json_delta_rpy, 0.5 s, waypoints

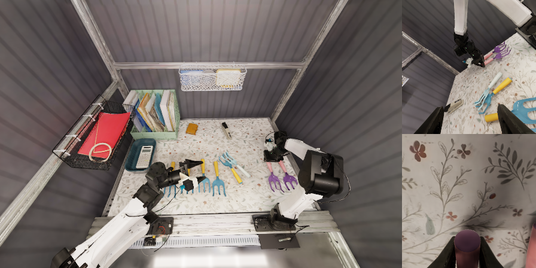R 336 -384 29, 11 1 -99, -4 -100 -2, 24. L 181 57 255, 27 -96 -6, -69 -15 -70, 67. Camera -50 59 796, 63 -1 -78, -2 -100 -1

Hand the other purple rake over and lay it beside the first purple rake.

{"right": {"position": {"x": -9.7, "y": 0.7, "z": -16.3}, "rotation": {"roll": -0.8, "pitch": 2.0, "yaw": 0.2}, "grip": 0.43}, "left": {"position": {"x": 3.3, "y": -2.0, "z": 1.9}, "rotation": {"roll": 16.3, "pitch": -43.8, "yaw": -7.4}}}
